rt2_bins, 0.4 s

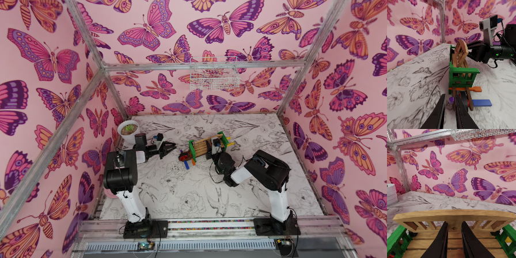R 403 -15 136, 95 32 3, 32 -95 0, 24. L 388 186 121, 30 -94 -14, -95 -30 3, 19. Camera -125 71 887, 64 0 -77, -2 -100 -2

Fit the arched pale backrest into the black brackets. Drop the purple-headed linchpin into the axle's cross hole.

0 128 128 128 128 128 128 255 128 128 128 128 126 128 204
